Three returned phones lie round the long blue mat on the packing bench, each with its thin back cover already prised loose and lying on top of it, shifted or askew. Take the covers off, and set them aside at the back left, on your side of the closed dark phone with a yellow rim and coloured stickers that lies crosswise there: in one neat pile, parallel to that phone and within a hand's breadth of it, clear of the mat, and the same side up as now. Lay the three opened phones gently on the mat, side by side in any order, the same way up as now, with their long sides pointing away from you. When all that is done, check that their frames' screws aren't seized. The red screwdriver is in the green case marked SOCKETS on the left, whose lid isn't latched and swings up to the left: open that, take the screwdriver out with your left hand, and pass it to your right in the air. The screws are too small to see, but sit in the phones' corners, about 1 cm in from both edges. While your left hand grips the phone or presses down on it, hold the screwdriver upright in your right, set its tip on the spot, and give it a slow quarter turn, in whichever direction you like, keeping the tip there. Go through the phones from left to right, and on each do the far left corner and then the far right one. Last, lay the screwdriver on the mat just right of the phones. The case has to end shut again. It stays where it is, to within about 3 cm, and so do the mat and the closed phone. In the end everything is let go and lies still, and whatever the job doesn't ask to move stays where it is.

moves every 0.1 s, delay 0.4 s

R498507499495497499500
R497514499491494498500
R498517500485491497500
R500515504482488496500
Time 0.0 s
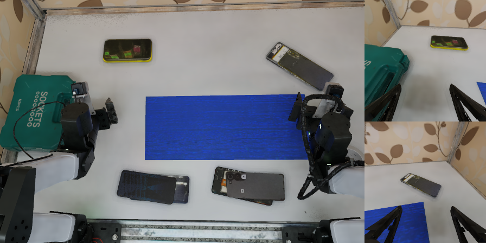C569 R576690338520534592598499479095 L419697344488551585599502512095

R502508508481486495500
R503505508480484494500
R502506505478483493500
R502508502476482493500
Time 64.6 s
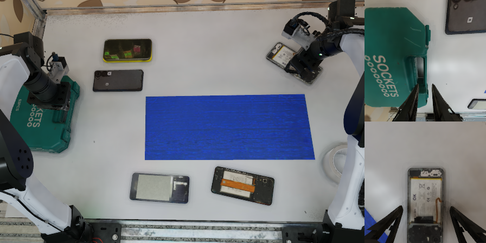C569 R572707379468590529566499575092 L399693339499600500600501491027

R499510499
R500509499
R500507499
R500503500
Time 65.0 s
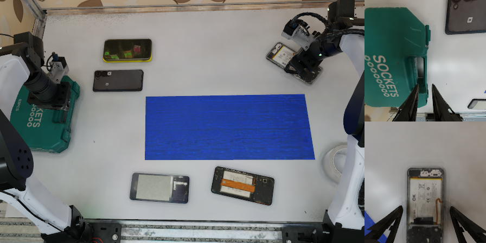C569 R572708379468590530566499575092 L399693339499600500600501491027

hold
hold
hold
R500500500500501500493
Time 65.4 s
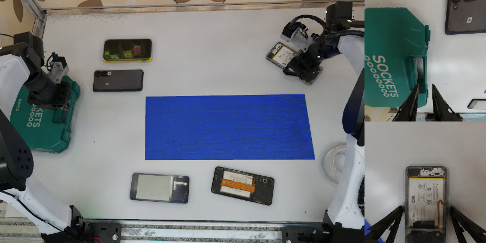C569 R572710379468590528566500575092 L399693339500600500600500491027

R500500500500501500493
R500500500500501500486
R501499500500500500486
R501499500500500500486
R502500500500500499486
R502499500500500499493
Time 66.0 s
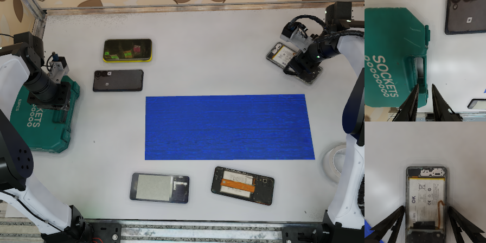C569 R572710379468590528566500575084 L399693339500600500600500491027

R502499500500500500493
R501499500500500500493
hold
hold
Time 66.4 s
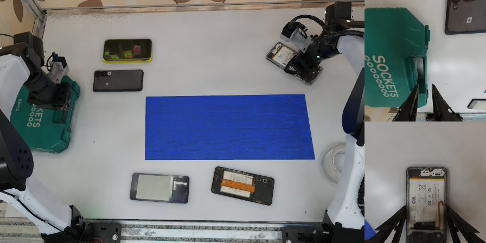C569 R572710379468590528566500575076 L399693339500600500600500491027

hold
R501497498499500500490
R500495496498500500490
R500488495
R500481494497500500490
R498464492500506500490
R496449491505512500490
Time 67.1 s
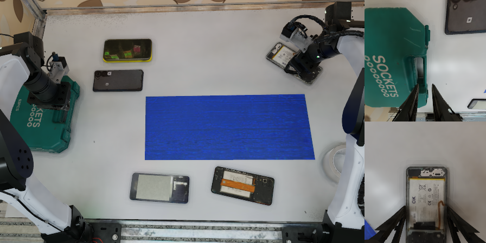C569 R572710379468590528566500575076 L399693339500600500600500491027

R491446479506519500490
R486442472509524501490
R482447470511530501490
R483456469511536502490
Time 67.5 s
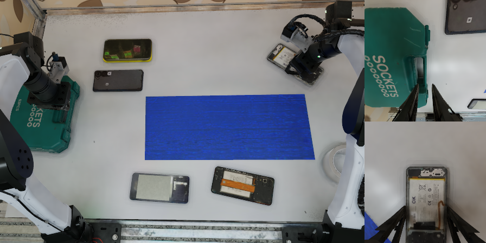C569 R572710376470592526568502573076 L399693339500600500600500491027

R484466463510542502490
R484473459510546502490
R481478454510546503490
R478481453512545503490
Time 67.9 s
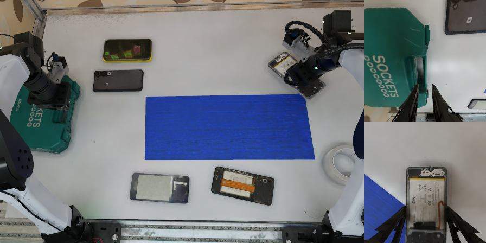C569 R568701361479593529582501557076 L399693339500600500600500491027

R477487461513535505490
R476493469513526505490
R484502483512517505490
R489508492510511504490
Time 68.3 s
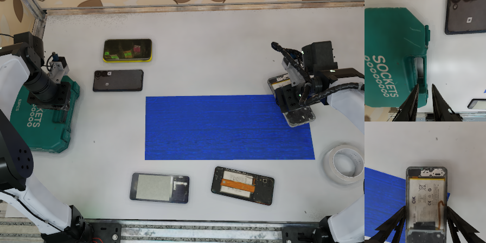C569 R560700340494594533597499522076 L399693339500600500600500491027

R495505501509507504490
R497500508508505503490
R496492514509503503490
R495489515509502503490
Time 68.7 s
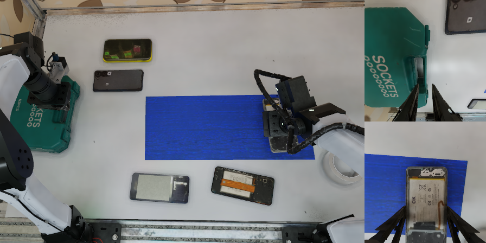C569 R552704324501594535600498502076 L399693339500600500600500491027

R496490512508501502490
R496491510506501502490
R497491509506501502490
R496491510506501502490
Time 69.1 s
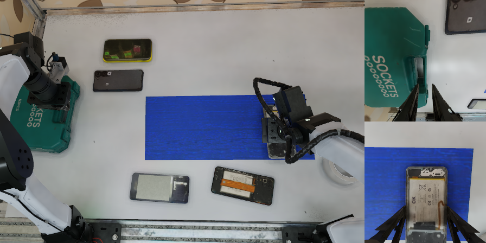C569 R553707322502593536600499498076 L399693339500600500600500491027

R496491509506500502490
R497492507505500501490
R498493505503500501490
R500495503
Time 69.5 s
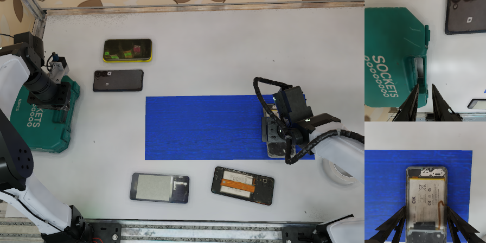C569 R552707323502593538600499497076 L399693339500600500600500491027

R500497501
R500498501
hold
hold
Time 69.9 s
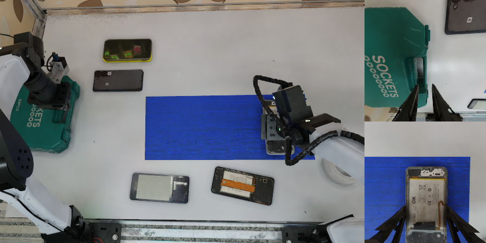C569 R552706325501591541600500497076 L399693339500600500600500491027

hold
R500501501
R499503503501500500490
R499506503
R499509502
R500510501
R501514497
R502517494497500499490
R503516494496500499490
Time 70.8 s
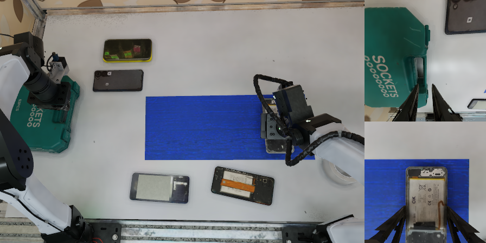C569 R551705326500590543600501497076 L399693339500600500600500491027

R502514495496500499490
R501511496
R500511496497500499514
R501510496498500499514
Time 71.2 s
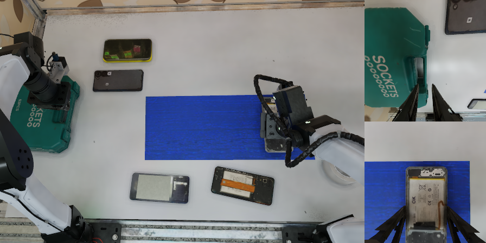C569 R551706326500590545600502497076 L399693339500600500600500491027

R501510496498500499510
R502511494497500499500
R503511493496500499500
R502507494497500499500
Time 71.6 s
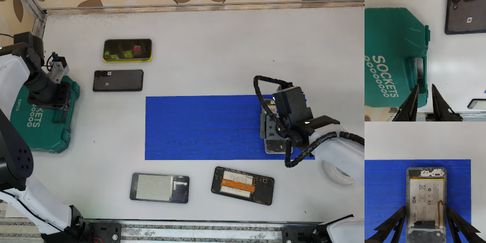C569 R551706326500590544600501497083 L399693339500600500600500491027

R501503497
R500501497
R501501498
hold
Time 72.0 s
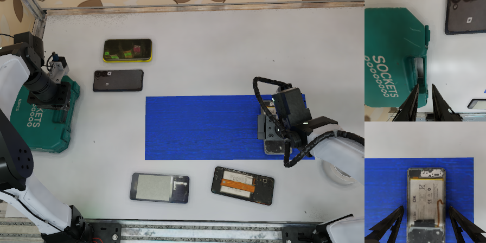C569 R551708326500590543600501497088 L399693339500600500600500491027

hold
hold
R501497498498500499500
R501495496
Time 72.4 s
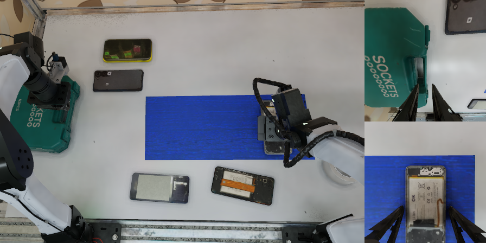C569 R552709325501590543600501497088 L399693339500600500600500491027

R501491495497500499500
R501486497
R502478496499501499500
R502471496499503499500
R490465487498492499500
R480463475497480498500
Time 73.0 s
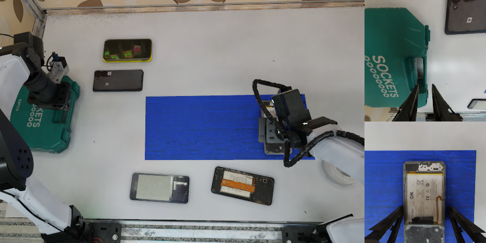C569 R552710323502592539600499497088 L399693339500600500600500491027

R474468465495469496500
R474474462493462495500
R476481464491459495500
R478485466490457494500
